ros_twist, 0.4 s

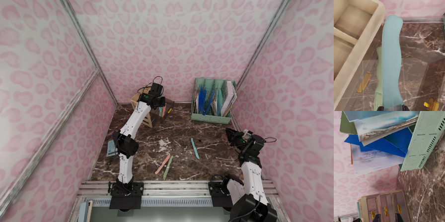R 297 -344 213, 93 26 -26, -25 -7 -97, 15. L 496 98 277, 63 -18 -76, -10 -98 15, 18. Camera -93 40 898, 63 2 -77, 0 -100 -2

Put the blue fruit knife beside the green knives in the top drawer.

right_twist: {linear: {x: 0.048, y: 0.116, z: -0.012}, angular: {x: 0.04, y: -0.02, z: 0.23}}
right_gripper: {position: 0.000}
left_twist: {linear: {x: -0.006, y: -0.008, z: -0.026}, angular: {x: 0.20, y: -0.13, z: -0.01}}
left_gripper: {position: 0.000}
